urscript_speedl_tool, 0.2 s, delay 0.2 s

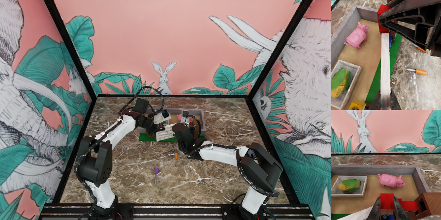R 99 714 507, 5 32 94, 100 -1 -5, 18. L -10 737 481, 69 69 19, 28 -1 -96, 12. Camera 884, 0 77 64, 100 -1 0

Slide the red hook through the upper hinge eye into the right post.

speedl(in_tool([0.002, 0.001, 0.001, 0.00, 0.00, 0.00]), a=5) # right
rq_move(255) # right
speedl(in_tool([0.000, 0.000, 0.000, 0.00, 0.00, 0.00]), a=5) # left
rq_move(255) # left
